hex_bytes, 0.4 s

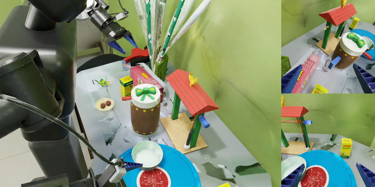R 22 606 309, 86 24 44, 46 -1 -89, 103. L -48 537 913, 71 46 -53, -50 -21 -84, 103. Camera 851, 0 67 75, 100 0 0

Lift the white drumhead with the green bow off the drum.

8008008008008008000008BAA7BB984E973E984000
